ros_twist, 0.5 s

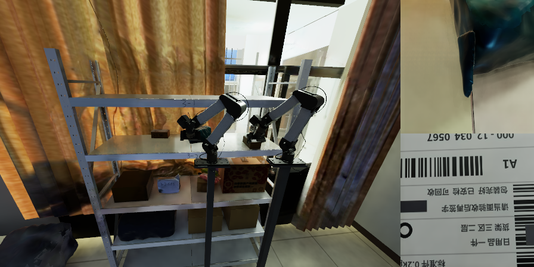R 252 -121 34, 50 4 -86, 5 -100 -2, 82. L 221 363 85, 80 3 -60, 3 -100 -1, 92. Camera -731 337 449, 94 -4 -33, -4 -100 1

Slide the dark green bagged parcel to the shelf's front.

right_twist: {linear: {x: 0.000, y: -0.001, z: -0.002}, angular: {x: -0.02, y: 0.01, z: 0.00}}
right_gripper: {position: 0.092}
left_twist: {linear: {x: 0.000, y: 0.000, z: 0.000}, angular: {x: 0.00, y: 0.00, z: 0.00}}
left_gripper: {position: 0.071}
